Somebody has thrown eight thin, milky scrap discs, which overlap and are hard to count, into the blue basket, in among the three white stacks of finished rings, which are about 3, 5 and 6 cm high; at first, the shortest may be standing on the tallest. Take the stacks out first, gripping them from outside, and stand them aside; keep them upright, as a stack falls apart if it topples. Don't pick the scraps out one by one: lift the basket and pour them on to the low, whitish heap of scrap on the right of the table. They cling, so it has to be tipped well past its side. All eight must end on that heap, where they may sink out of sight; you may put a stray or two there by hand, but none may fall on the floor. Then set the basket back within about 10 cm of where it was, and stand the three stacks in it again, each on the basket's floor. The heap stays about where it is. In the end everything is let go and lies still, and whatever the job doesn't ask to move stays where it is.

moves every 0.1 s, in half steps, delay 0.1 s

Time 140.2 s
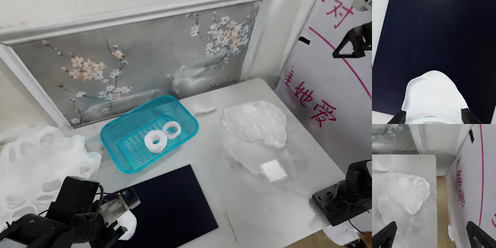C555 R606582369482585549595502530094 L455655281531593521560499420051

L499410504
L499368504
L501348504
L496400488
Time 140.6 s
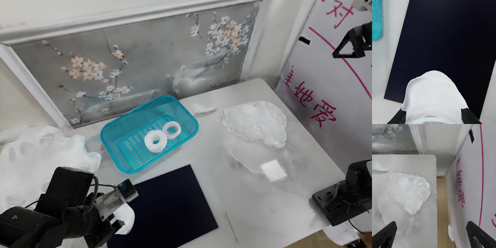C555 R606582369482585549595502530094 L455638285531591527560503420051

L494456475490500503500
L492494469488500504500
L494496481493500502500
L497492490
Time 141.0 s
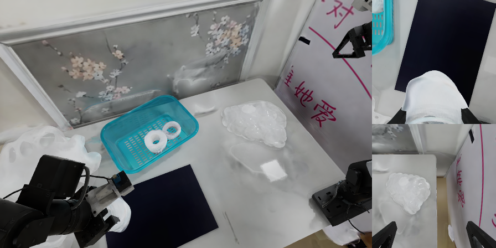C555 R606582369482585549595502530094 L455634282530593523560500420051

L499490496
L501490498
L501490498
L501490498
L501490498
L501490498
L501490498
L501490498
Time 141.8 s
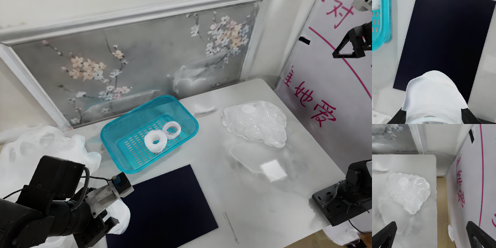C555 R606582369482585549595502530094 L455634281530593522560500420051

L500492500
L501492503
L501494503
L503492503
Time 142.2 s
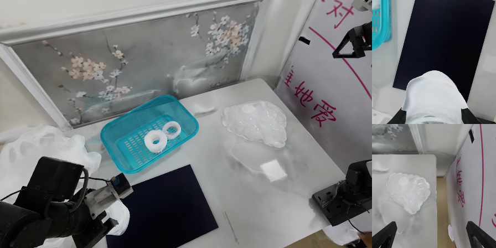C555 R606582369482585549595502530094 L454633281530593522560499420051

L502492505
L502492505
L502492505
L502492505
L502492505
L502492505
L501494504
L501496503
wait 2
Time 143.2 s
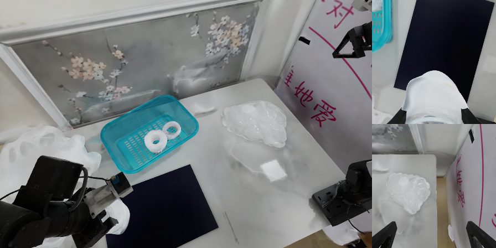C555 R606582369482585549595502530094 L454633281530593523560500420051

L503484527
L504470554
L506462572
L503470580
L502480577
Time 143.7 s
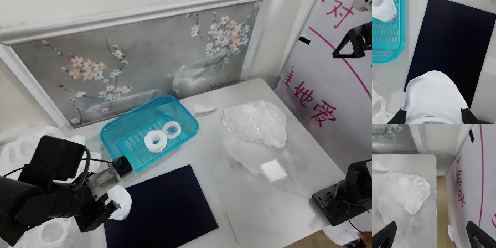C555 R606582369482585549595502530094 L456627292530593524561501421051

L503486573
L504494578
L505500580498506499500
L505504580
